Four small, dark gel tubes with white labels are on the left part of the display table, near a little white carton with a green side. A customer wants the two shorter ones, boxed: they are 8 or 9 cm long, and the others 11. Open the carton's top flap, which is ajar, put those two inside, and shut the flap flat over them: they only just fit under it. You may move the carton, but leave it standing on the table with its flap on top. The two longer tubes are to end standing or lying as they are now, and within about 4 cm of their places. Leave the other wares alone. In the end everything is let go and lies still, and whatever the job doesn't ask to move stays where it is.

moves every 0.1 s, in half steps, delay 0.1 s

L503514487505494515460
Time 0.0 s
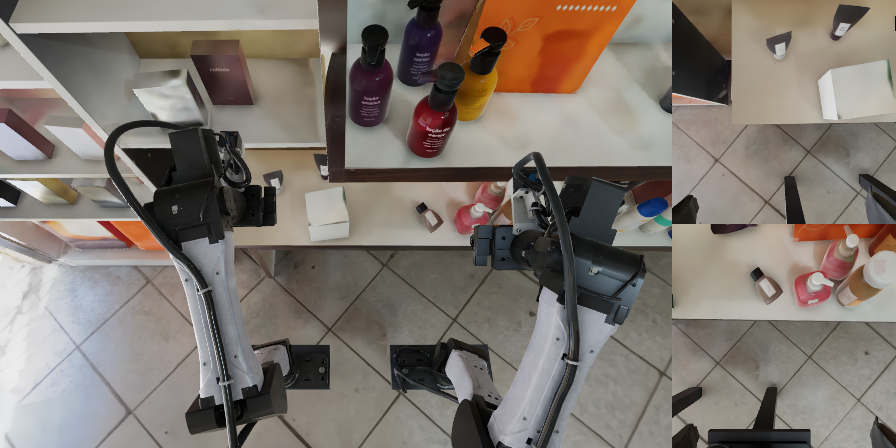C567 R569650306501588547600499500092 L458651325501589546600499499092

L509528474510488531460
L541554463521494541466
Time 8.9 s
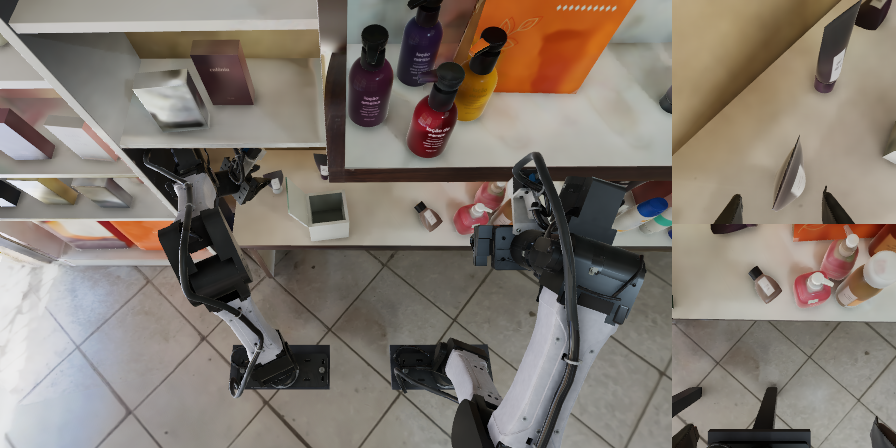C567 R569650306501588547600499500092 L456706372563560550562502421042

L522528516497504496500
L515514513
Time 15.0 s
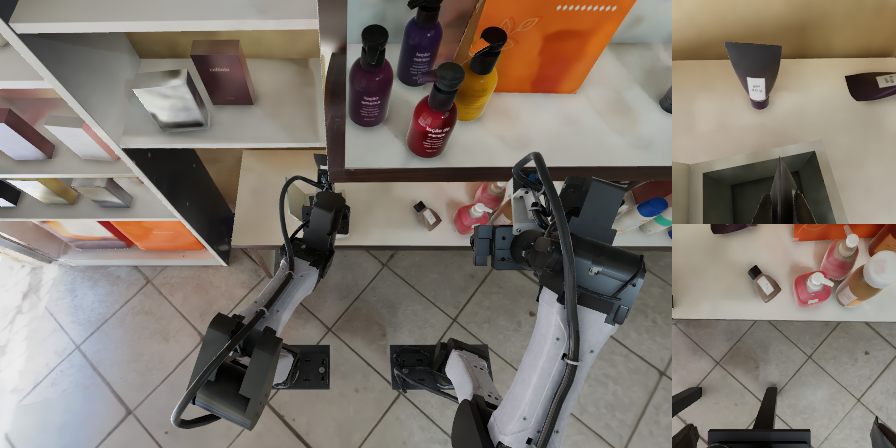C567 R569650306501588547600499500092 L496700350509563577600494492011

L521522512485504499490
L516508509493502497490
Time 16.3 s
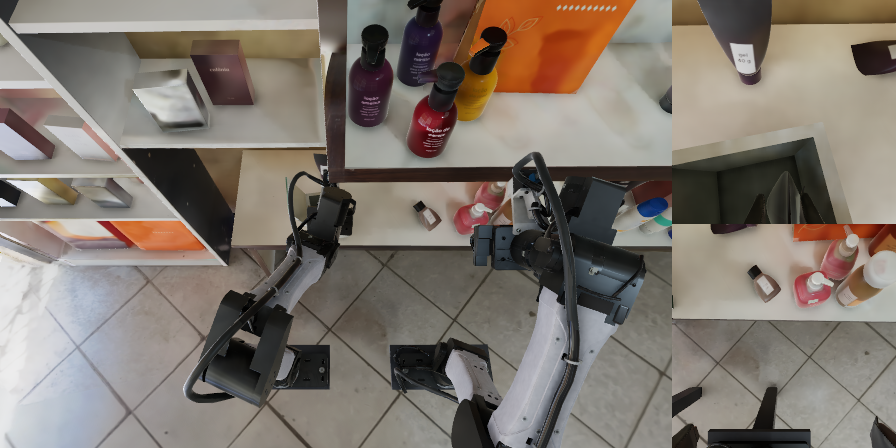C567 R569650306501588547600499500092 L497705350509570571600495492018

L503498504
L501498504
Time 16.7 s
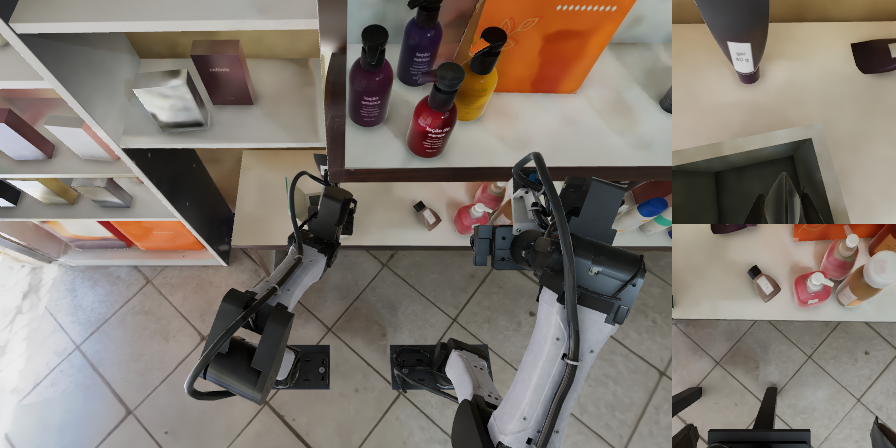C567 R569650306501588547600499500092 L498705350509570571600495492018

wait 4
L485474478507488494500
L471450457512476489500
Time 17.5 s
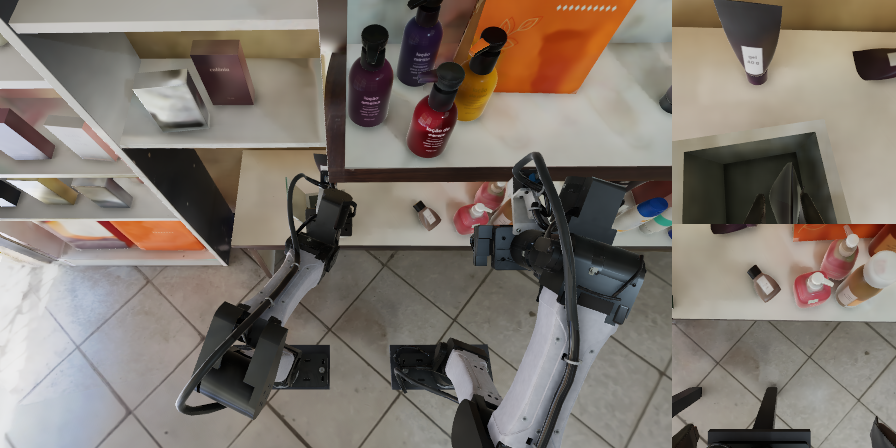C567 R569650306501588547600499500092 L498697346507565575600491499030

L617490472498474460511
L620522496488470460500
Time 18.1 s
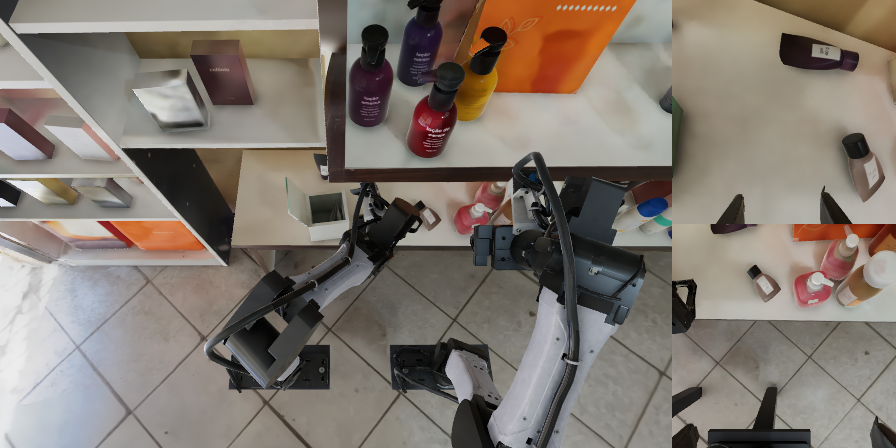C567 R569650306501588547600499500092 L530707345513572568593467517040

L612550536462468455500
L586536552459468457500
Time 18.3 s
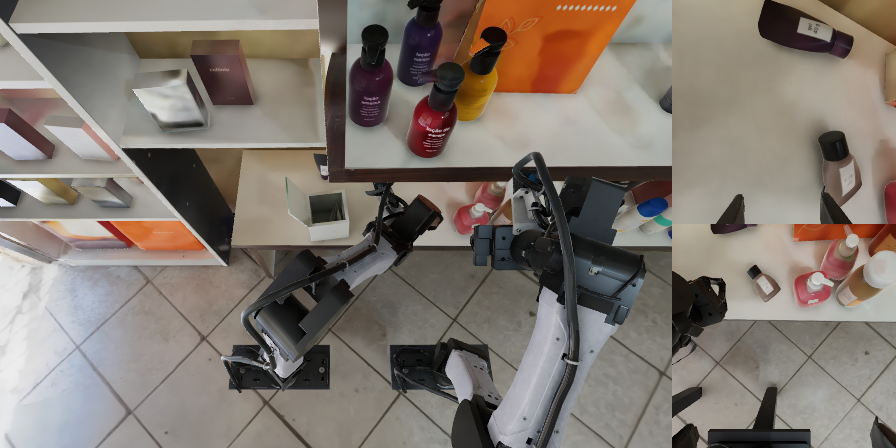C567 R569650306501588547600499500092 L538711347514576564589462525040

L570518551464476464500
L556510544472484471500
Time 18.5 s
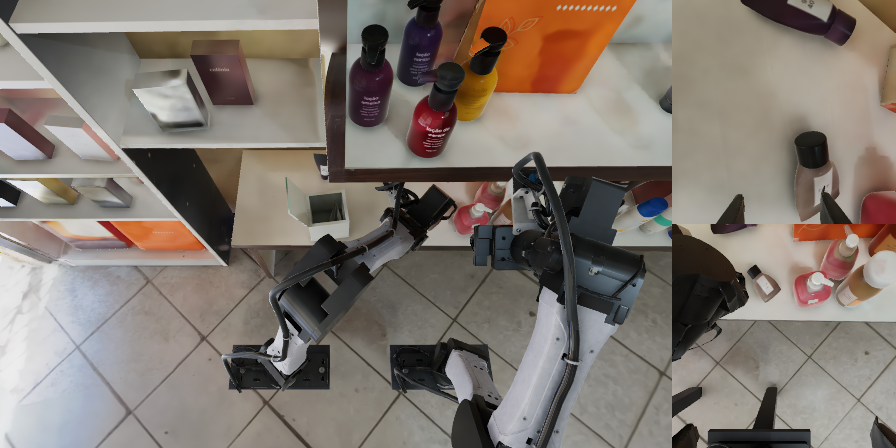C567 R569650306501588547600499500092 L547714352517581556582457538040

L533510520480492482500
L515510505487496488500
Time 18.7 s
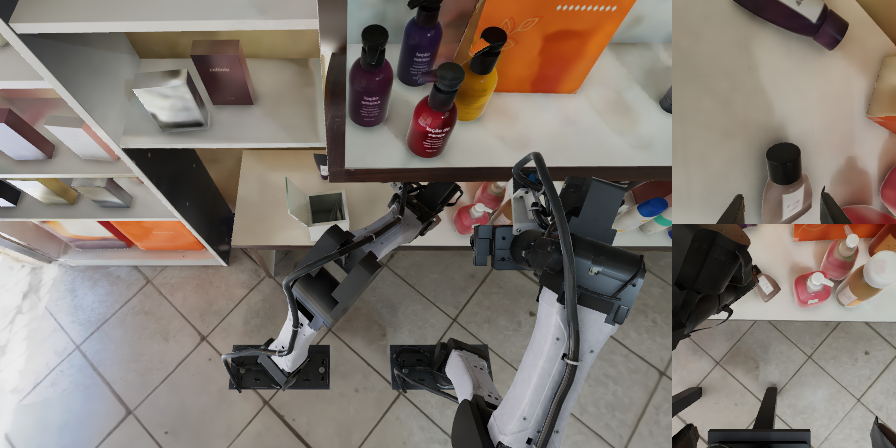C567 R569650306501588547600499500092 L551714355520583552579455542040

L502512498491498494500
L498512498493498497500
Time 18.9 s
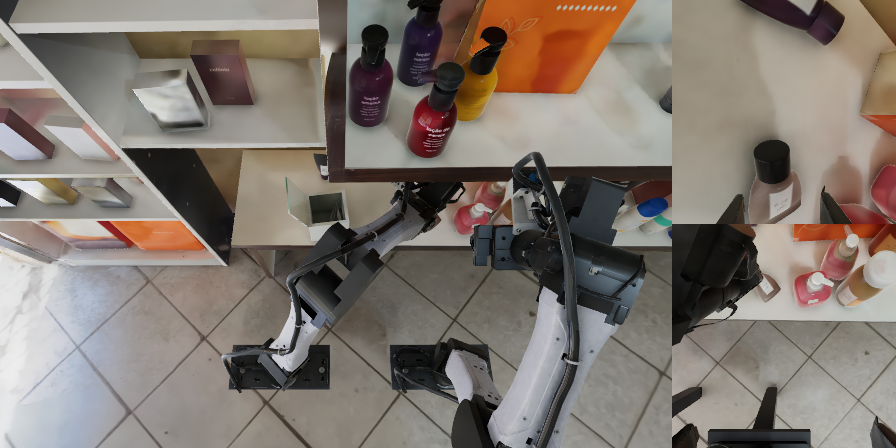C567 R569650306501588547600499500092 L552714355521583551578454543040

L496512501
L496512501
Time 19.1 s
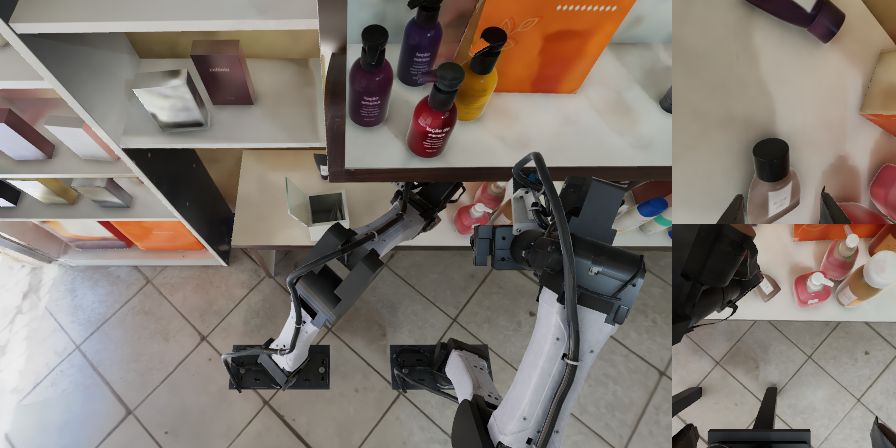C567 R569650306501588547600499500092 L552714355521584551577454544040

L496510501
L496504501
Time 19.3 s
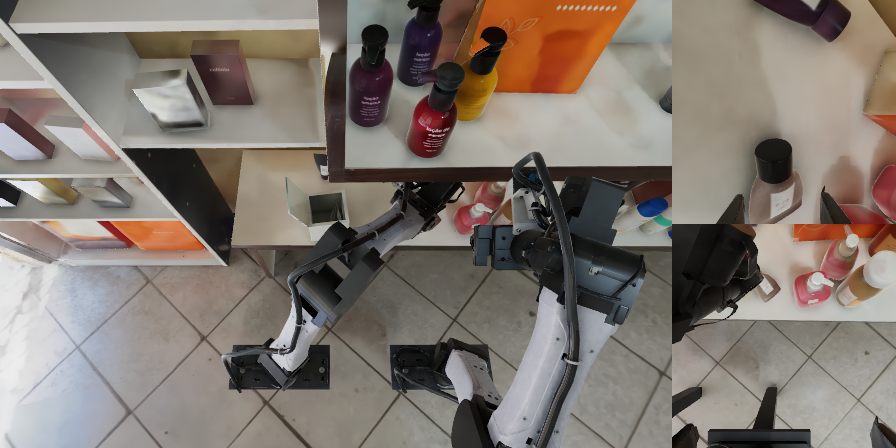C567 R569650306501588547600499500092 L552715355521584550577455545040

hold
hold
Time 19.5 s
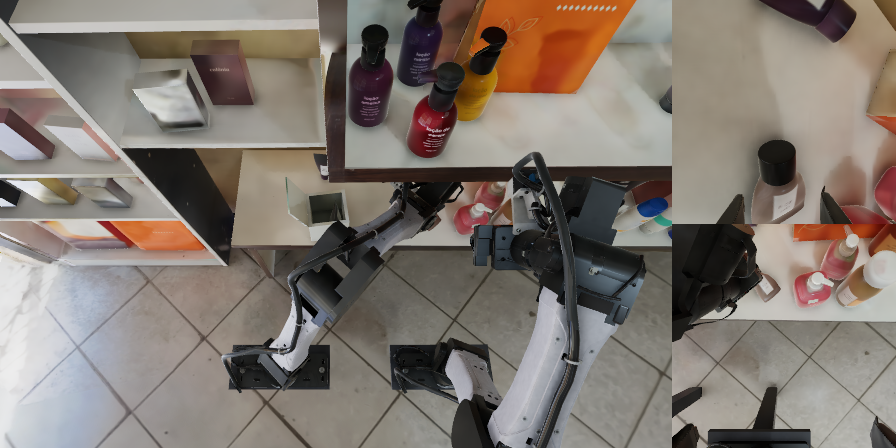C567 R569650306501588547600499500092 L551715355521584549577455545040

hold
hold
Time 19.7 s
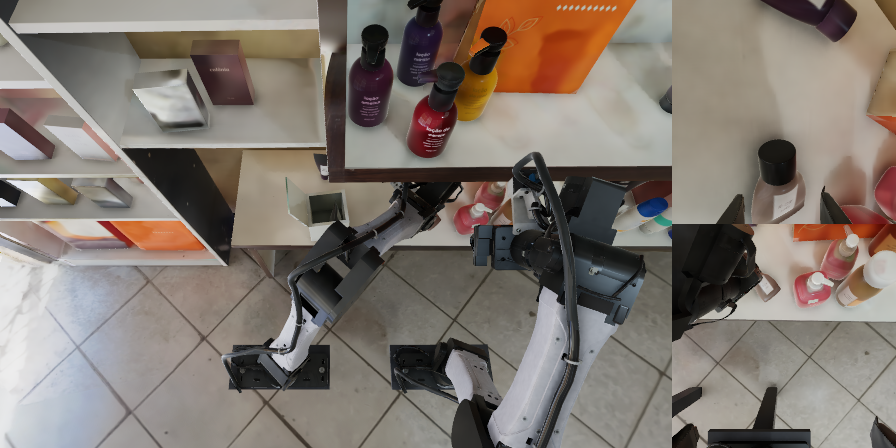C567 R569650306501588547600499500092 L551715355521584549577455545040

L505526513488500500500
L508554529475500499500
L508558531479498498500
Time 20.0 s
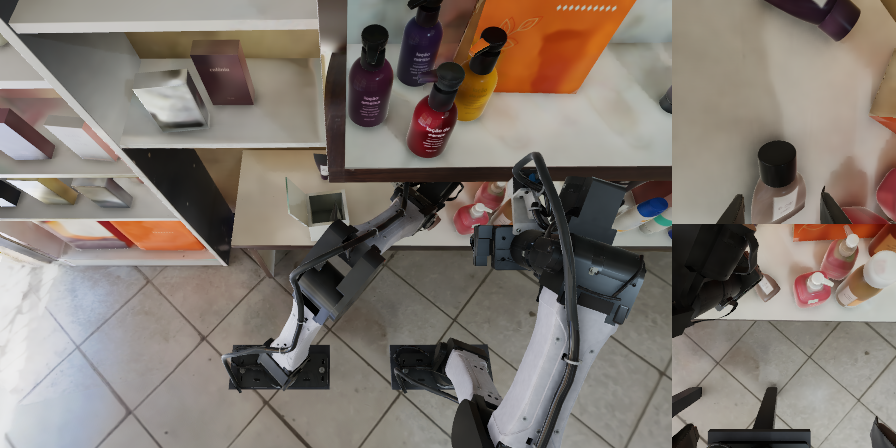C567 R569650306501588547600499500092 L552718357520587545577458547040

L506550521485500499500
L509520504493502497494
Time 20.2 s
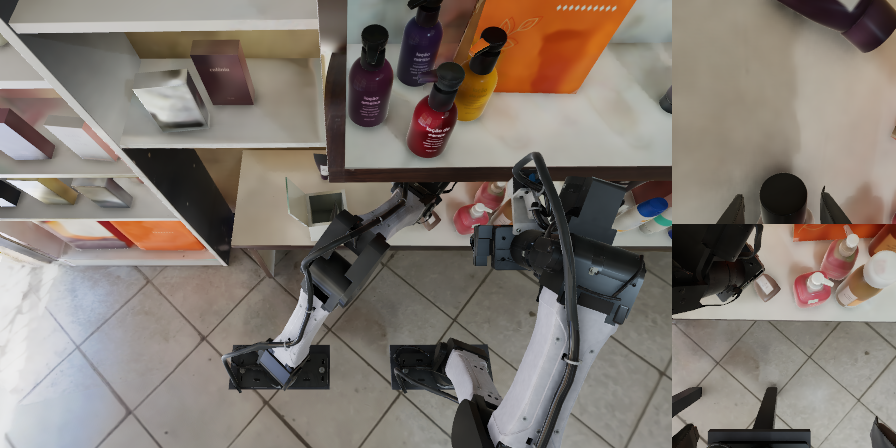C567 R569650306501588547600499500092 L551724359519590540577461551040

L513500502499502496494
L506498499
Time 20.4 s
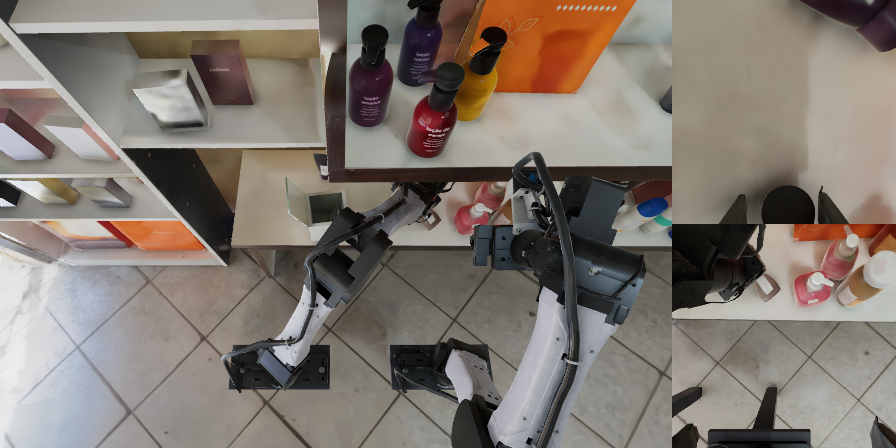C567 R569650306501588547600499500092 L552724359520590539577461551035

L504498499
L504498501
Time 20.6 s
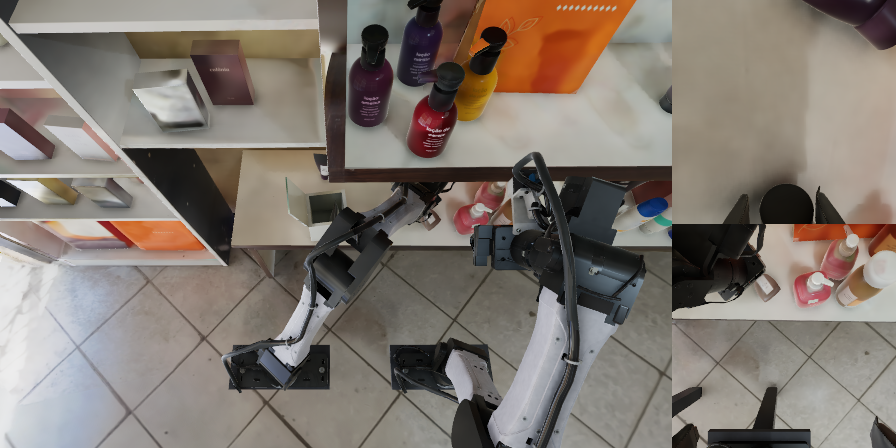C567 R569650306501588547600499500092 L552724359520590539577461551035

L504498501
L504498501500500500482
L504498499500500500482
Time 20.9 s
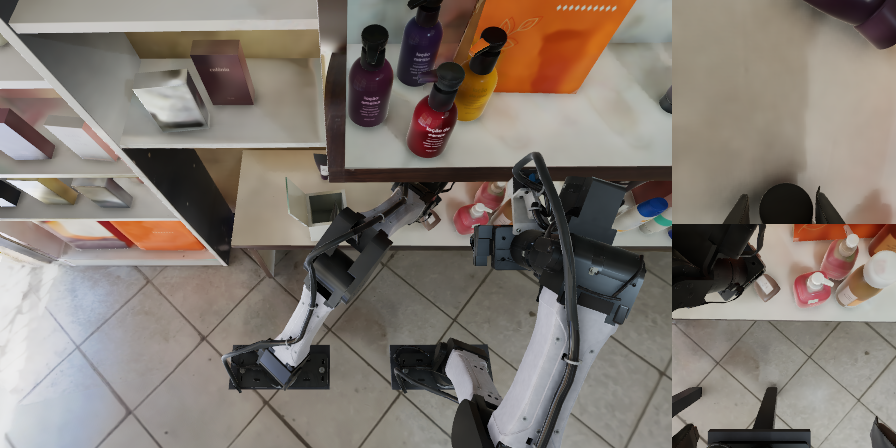C567 R569650306501588547600499500092 L552724360520590539577461551027

L502500500500500500490
L502502498500500500490
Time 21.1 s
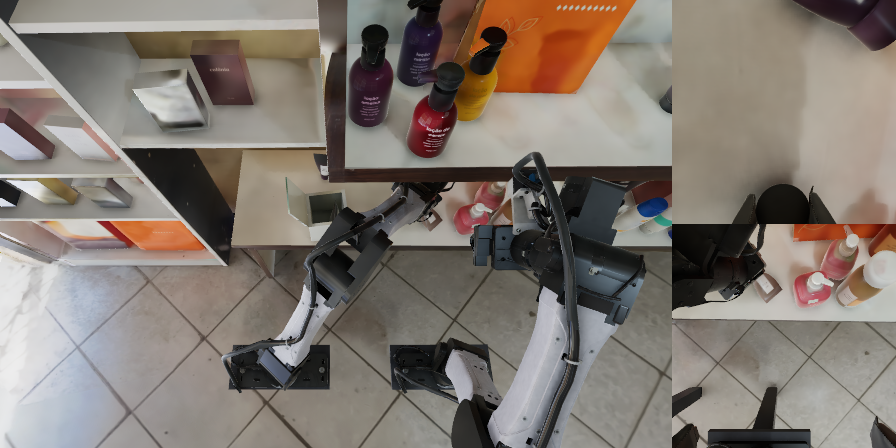C567 R569650306501588547600499500092 L552724360521590539576460551027

L500502498500500500490
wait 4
L500504498
hold
hold
L498504498
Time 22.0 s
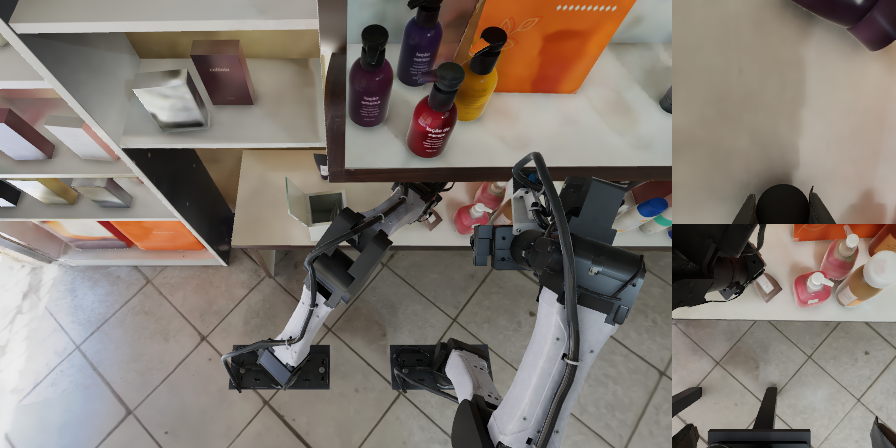C567 R569650306501588547600499500092 L553724360521589540576460551027

L497504496
L497504496
L497504496
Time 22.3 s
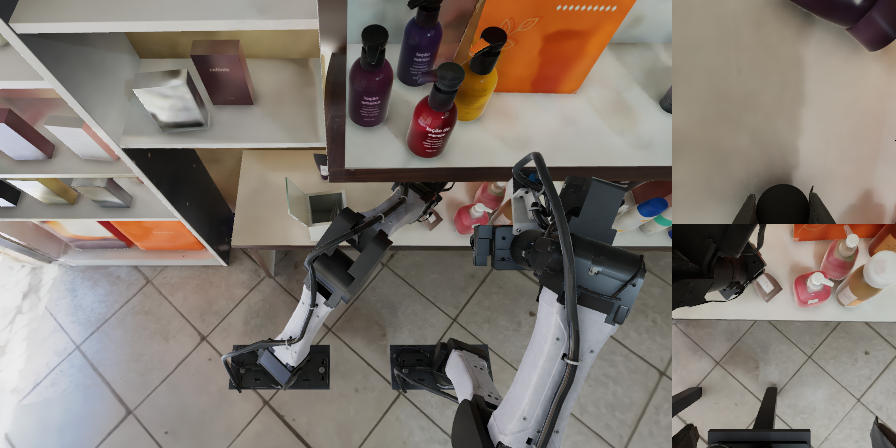C567 R569650306501588547600499500092 L553724360521589540576460551027

hold
hold
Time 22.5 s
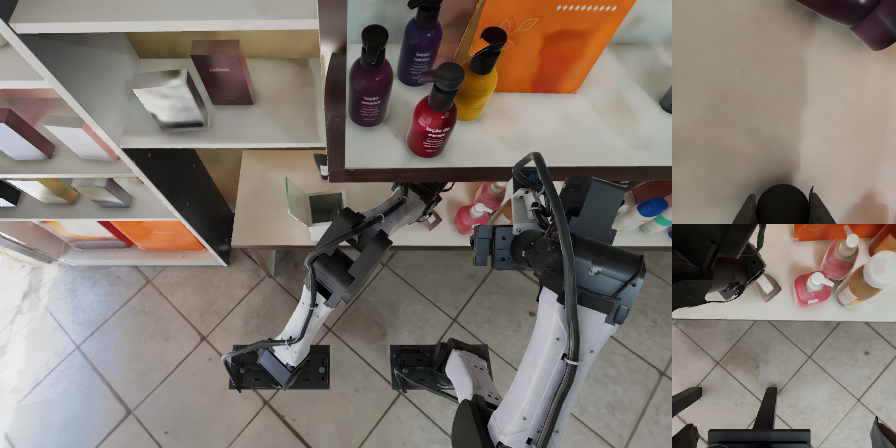C567 R569650306501588547600499500092 L552724360521590539576460551027

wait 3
L484464491515496505490
L468430484533492510490
L428408470552488514490
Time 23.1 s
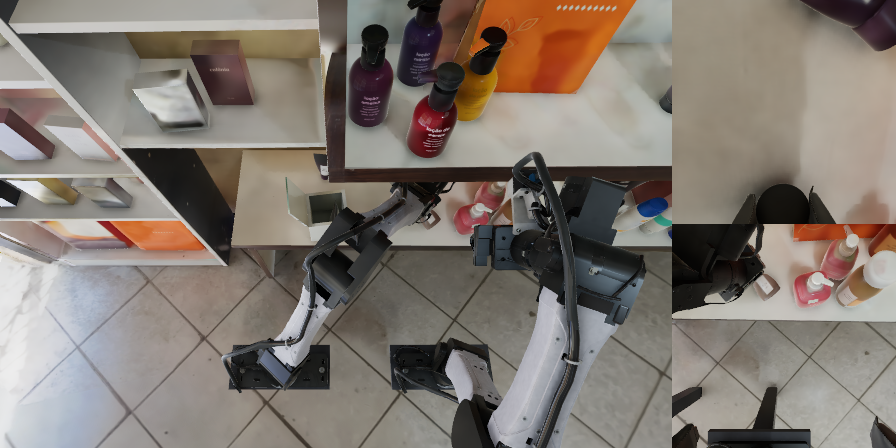C567 R569650306501588547600499500092 L550724358519588543576459551027

L405390464566486515490
L389386466566486515490
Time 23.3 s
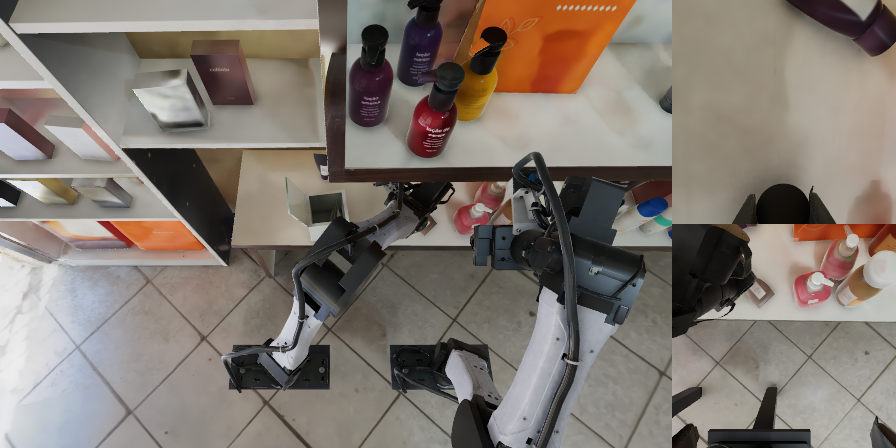C567 R569650306501588547600499500092 L546720355517583553575454547027

L384390473562486516490
L377396488555484519490
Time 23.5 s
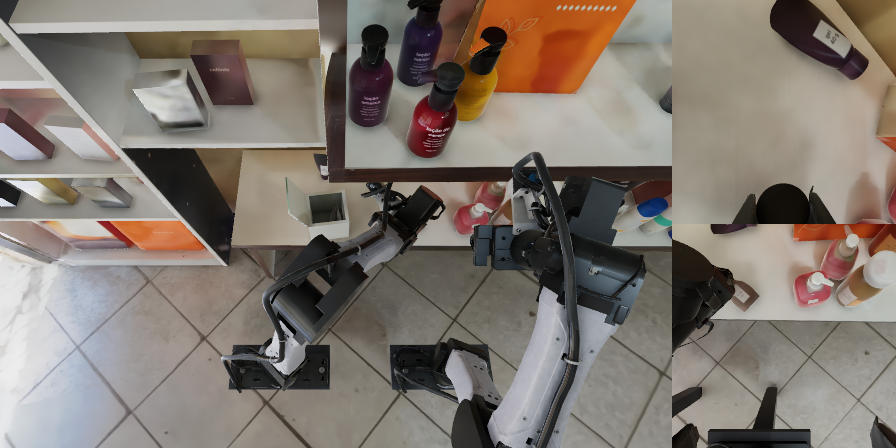C567 R569650306501588547600499500092 L535710351514570570574446540027

L369400498547484521490
L374396501539486523490
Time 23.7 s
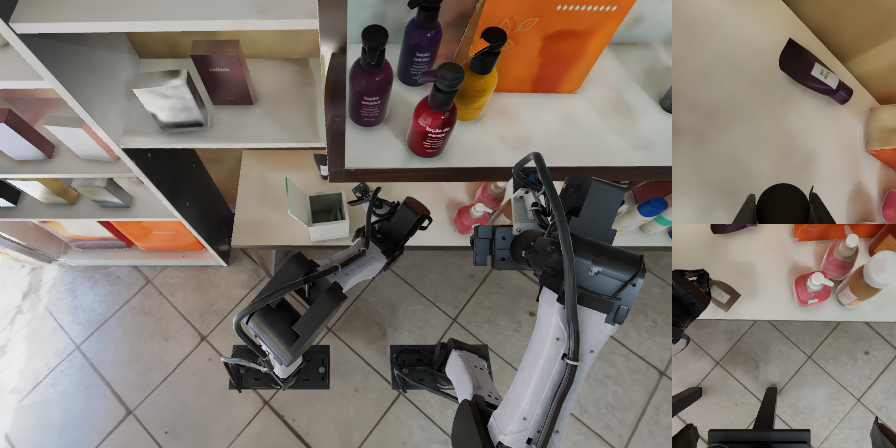C567 R569650306501588547600499500092 L529706349511564576575444537027

L374394501533488522490
L391394504527494523490
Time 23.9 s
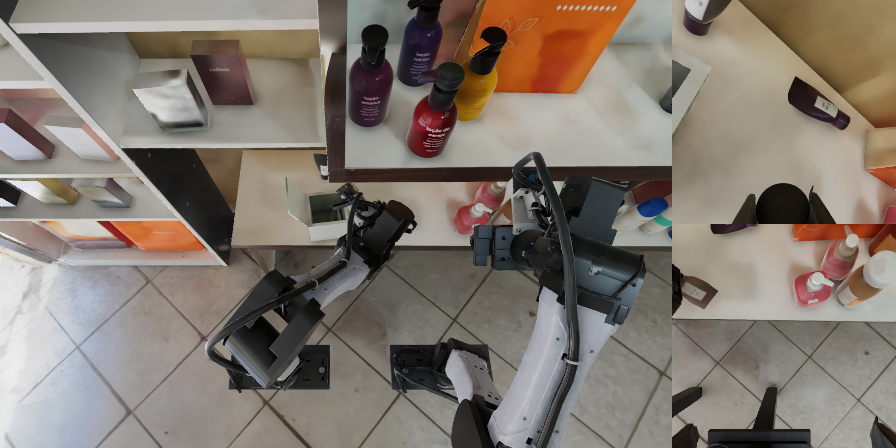C567 R569650306501588547600499500092 L516697348504556582576444534027

L401398506523500522490
L405414507516502527490
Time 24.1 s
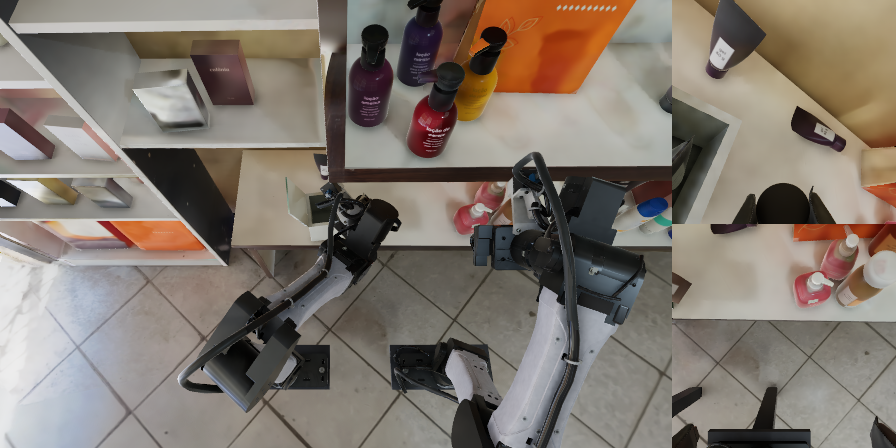C567 R569650306501588547600499500092 L508689349501551586577444532027

L407430503511502533490
L427454505509504533490
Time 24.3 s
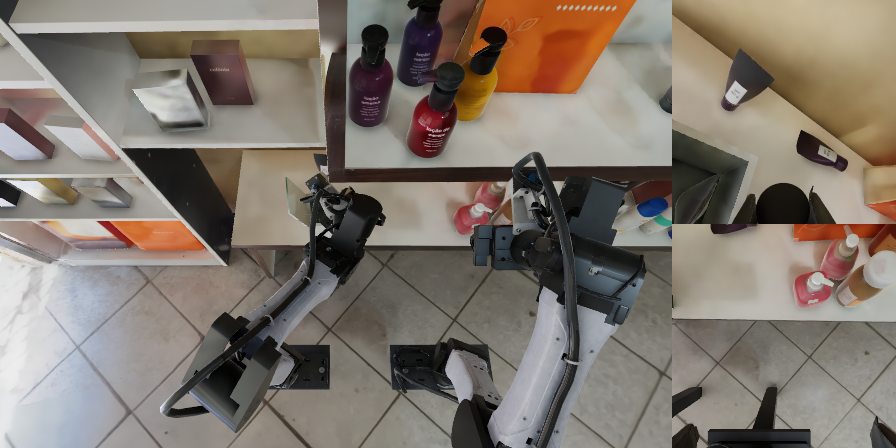C567 R569650306501588547600499500092 L500684350496548588580448531027

L447470509508506531490
L471484506505506524490
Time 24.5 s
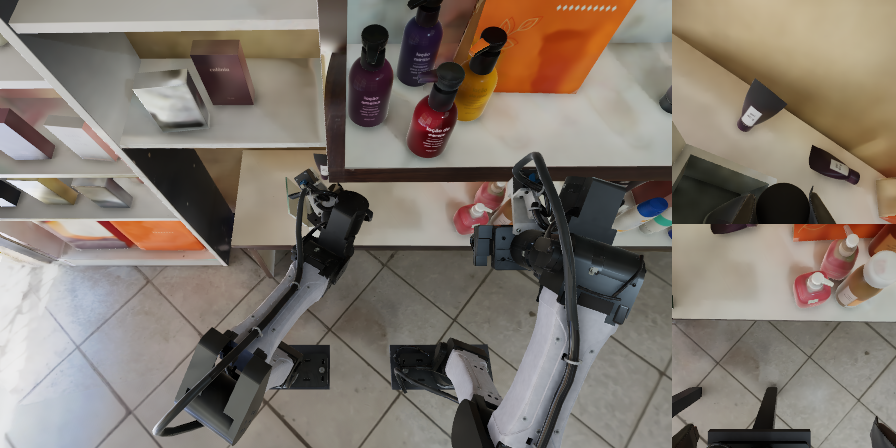C567 R569650306501588547600499500092 L496682350494547588582452531027

L486484503503506516490
L494480501504504507490
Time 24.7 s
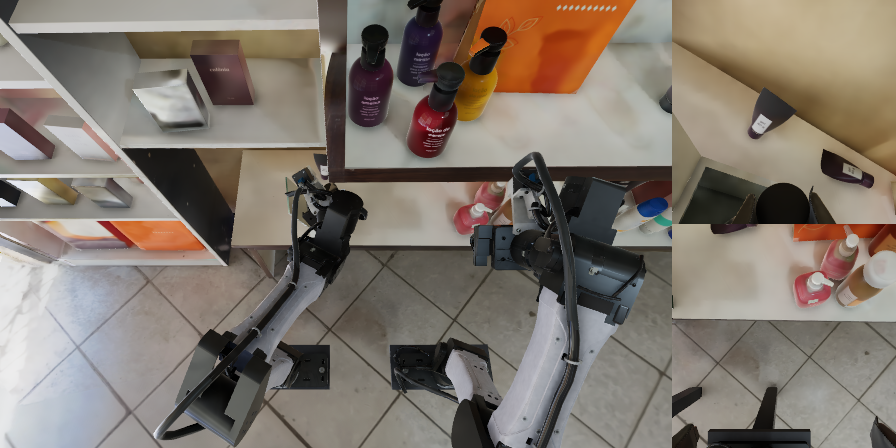C567 R569650306501588547600499500092 L494682351492546588586458530027

L496480501505502505490
L496480501
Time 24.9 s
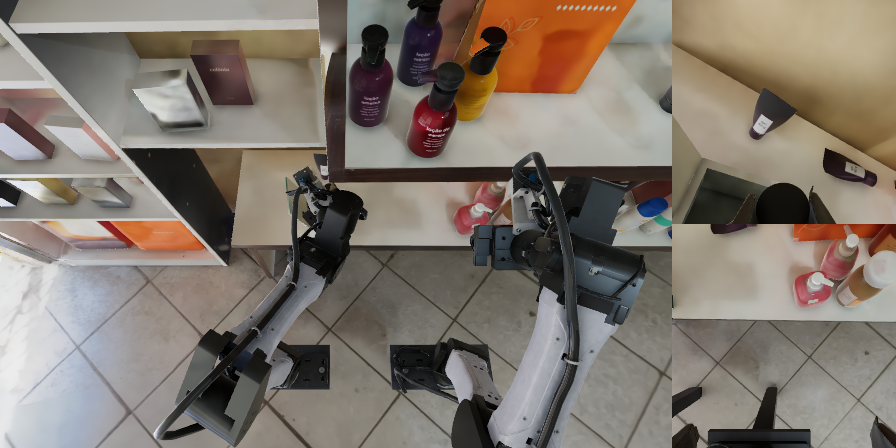C567 R569650306501588547600499500092 L494682351492546588586458529027

L496480501
L496482501
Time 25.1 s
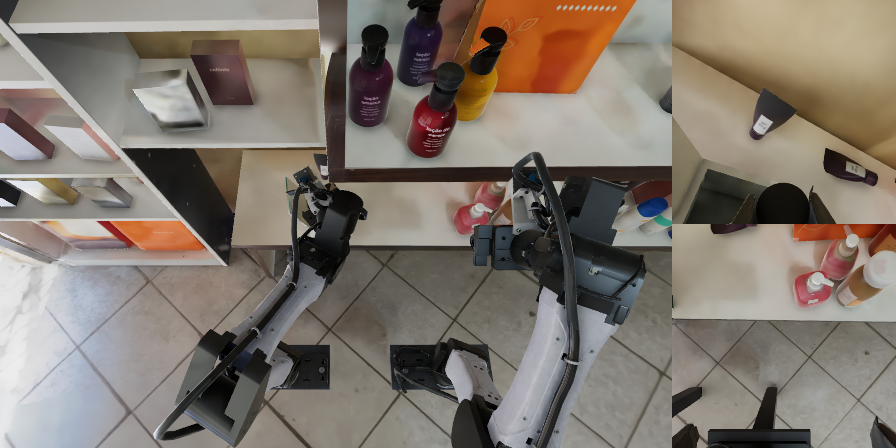C567 R569650306501588547600499500092 L494682350492546589587459529027

L496486501
L496490503
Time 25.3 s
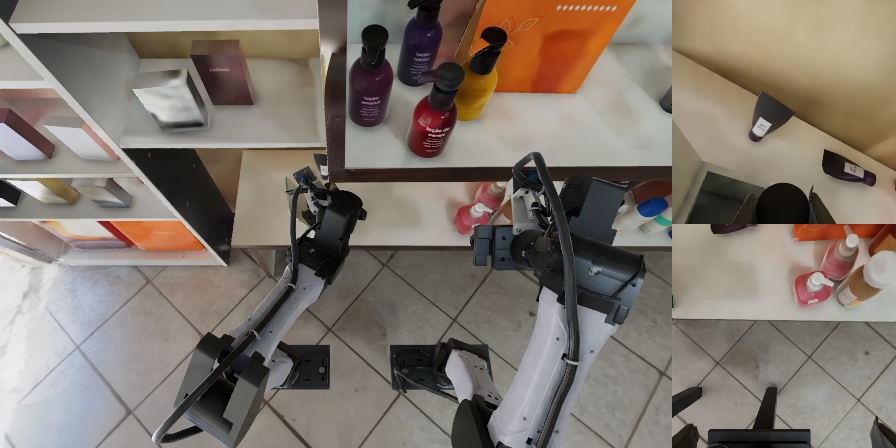C567 R569650306501588547600499500092 L494681350493545589587459528027

L496494503
L498496502
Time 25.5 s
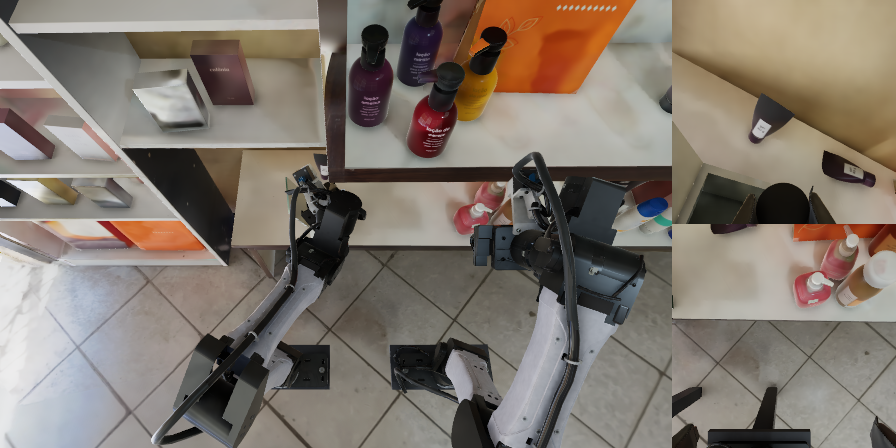C567 R569650306501588547600499500092 L493681350492545589587459528027

L500496502
hold
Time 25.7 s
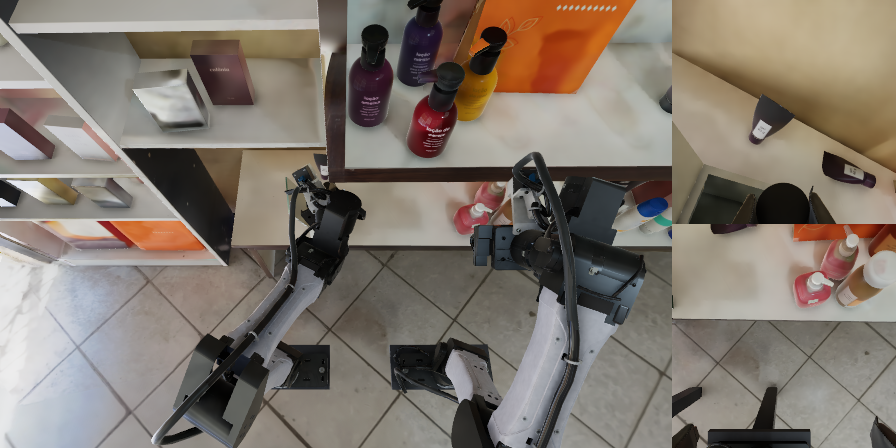C567 R569650306501588547600499500092 L493680351492545589587459528027

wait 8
L476502505497498515490
L453506508496494531490
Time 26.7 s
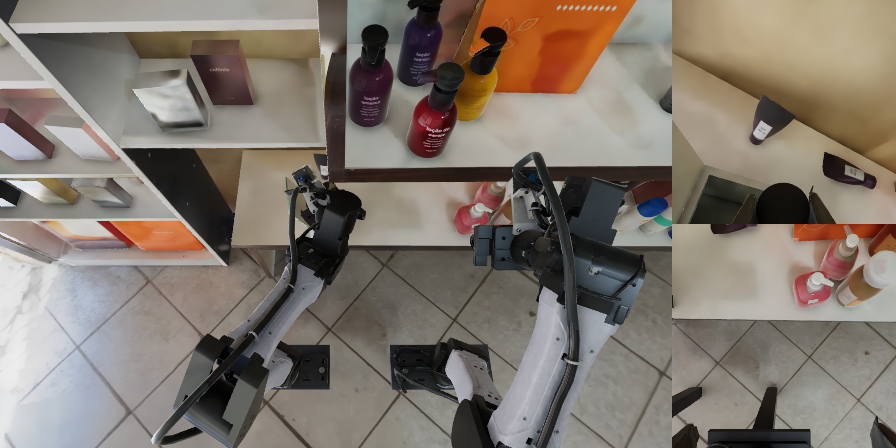C567 R569650306501588547600499500092 L493680351491544589587460528027

L443524510490494543490
L445544509484496550490
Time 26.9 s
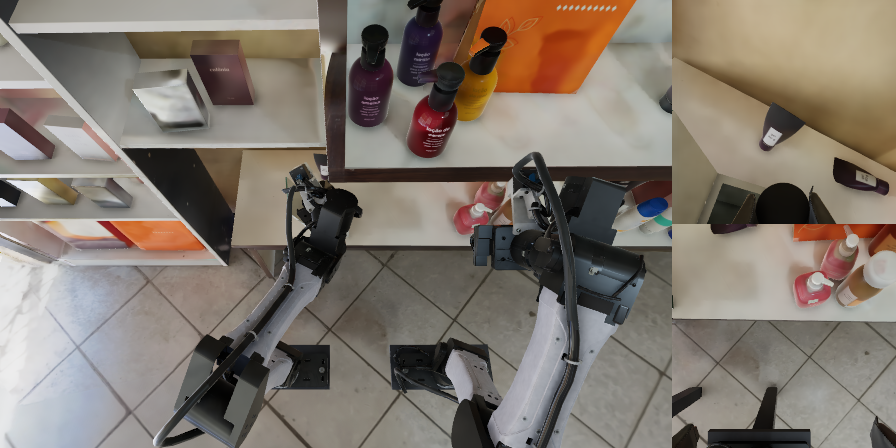C567 R569650306501588547600499500092 L488680352485543589589468531027

L473570506481502549490
L498584500479506545490
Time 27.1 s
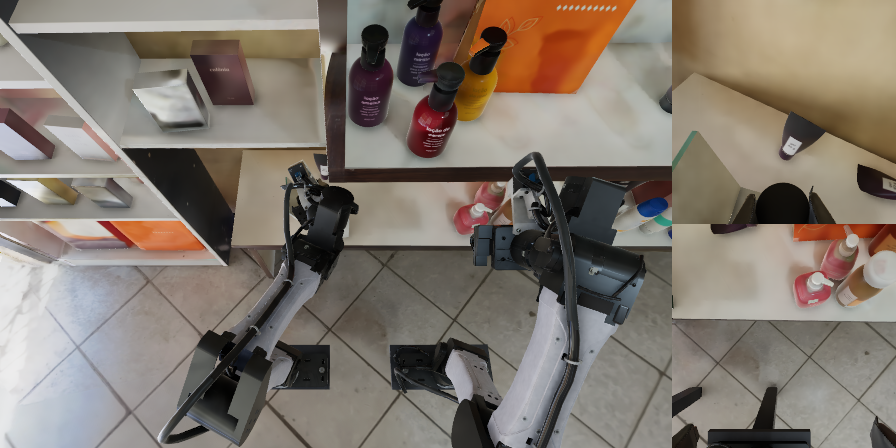C567 R569650306501588547600499500092 L485682354480543588592478532027

L511592496477508539490
L518592496477508535490
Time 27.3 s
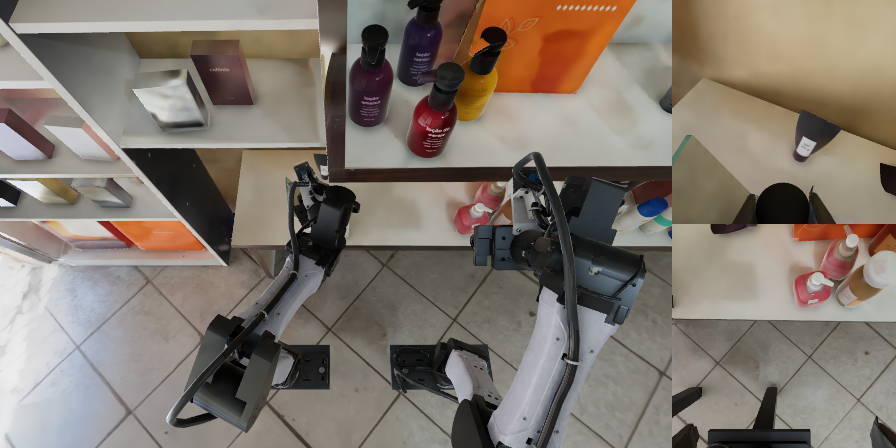C567 R569650306501588547600499500092 L485686354477545587594485532027

L516588497477508529490
L512586498477508527490
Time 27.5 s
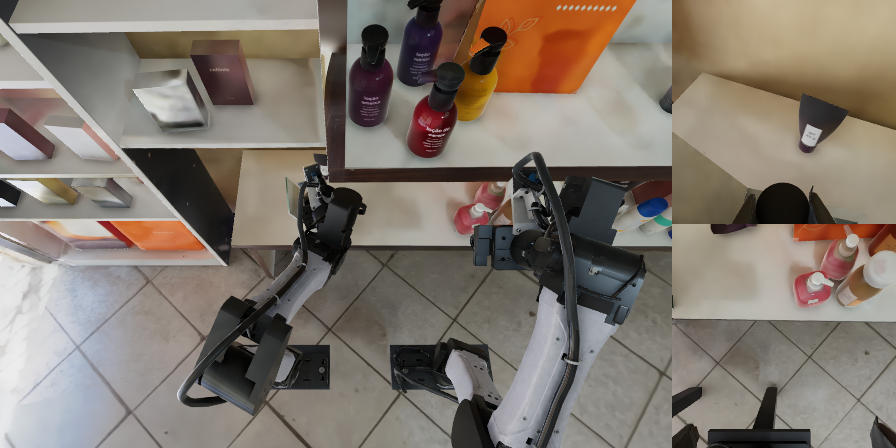C567 R569650306501588547600499500092 L487694355475547584595496530027

L510566498482506520490
L508546498487506515490
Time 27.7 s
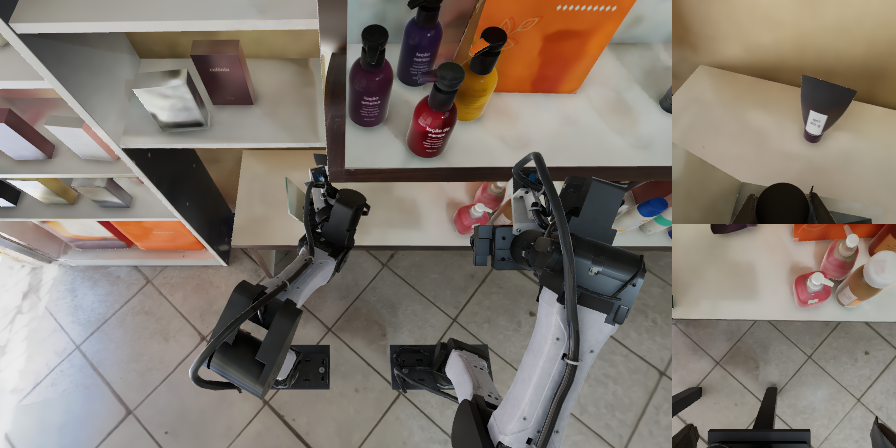C567 R569650306501588547600499500092 L488699355474550582596502529027

L508524498492504510490
L508518498493504506490
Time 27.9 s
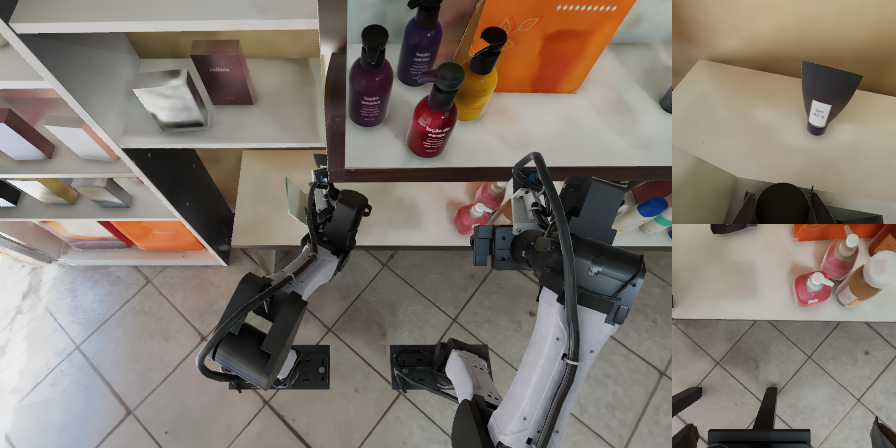C567 R569650306501588547600499500092 L488700356473550582596504529027

L505514493495504503514
L502512489495504503507
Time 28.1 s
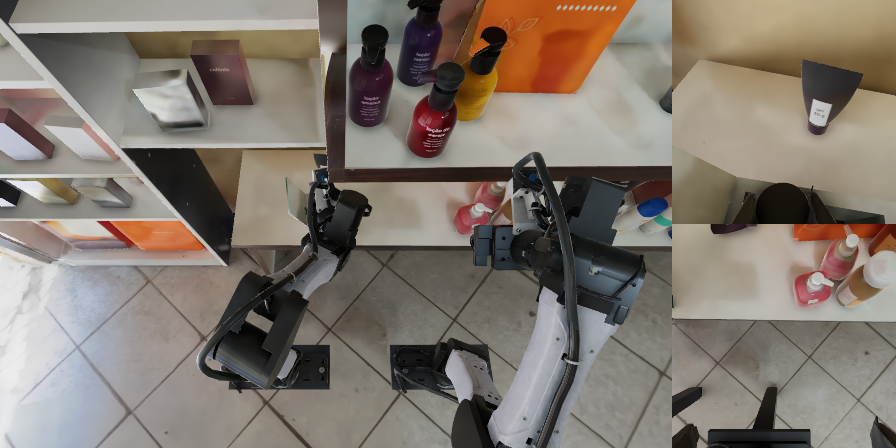C567 R569650306501588547600499500092 L488700356473550582596504529030

L502512489495504503500
L502514489495504503500
